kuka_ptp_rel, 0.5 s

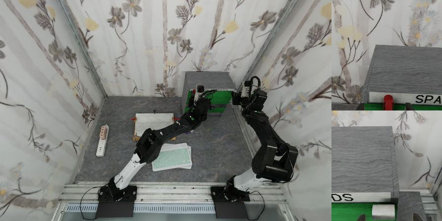R joints -15 92 72 5 -16 -4, 504 -388 300, 96 3 -27, 3 -100 0, 41. L joints -55 136 125 14 -56 -2, 485 -125 318, 100 3 2, 3 -100 4, 37. Camera -107 61 878, 63 -1 -78, 0 -100 2

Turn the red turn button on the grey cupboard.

R: PTP_REL {A1 0.54, A2 2.70, A3 2.08, A4 0.62, A5 0.53, A6 0.14}
R: GRIP(40.9)
L: PTP_REL {A1 0.92, A2 2.55, A3 4.66, A4 -2.25, A5 0.72, A6 -0.15}
L: GRIP(35.5)
